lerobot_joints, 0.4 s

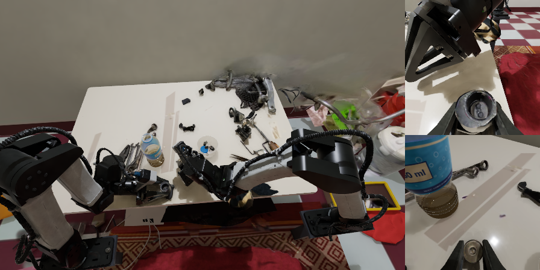R joints 71 126 68 24 29 17, 254 81 37, 70 52 -49, 61 -79 2, 22. L joints -29 111 13 63 59 31, 165 142 25, -5 -95 -29, -100 5 1, 39. Camera -77 43 691, 55 -7 -83, -12 -99 0
{"right_j1.pos": 70.9, "right_j2.pos": 125.9, "right_j3.pos": 67.8, "right_j4.pos": 24.1, "right_j5.pos": 29.4, "right_j6.pos": 17.0, "right_grip.pos": 23, "left_j1.pos": -29.3, "left_j2.pos": 111.1, "left_j3.pos": 12.8, "left_j4.pos": 63.1, "left_j5.pos": 59.2, "left_j6.pos": 30.5, "left_grip.pos": 42}

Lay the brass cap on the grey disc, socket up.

{"right_j1.pos": 73.5, "right_j2.pos": 119.1, "right_j3.pos": 69.9, "right_j4.pos": 16.1, "right_j5.pos": 26.7, "right_j6.pos": 15.4, "right_grip.pos": 17, "left_j1.pos": -29.3, "left_j2.pos": 111.1, "left_j3.pos": 12.8, "left_j4.pos": 63.1, "left_j5.pos": 59.2, "left_j6.pos": 30.5, "left_grip.pos": 36}
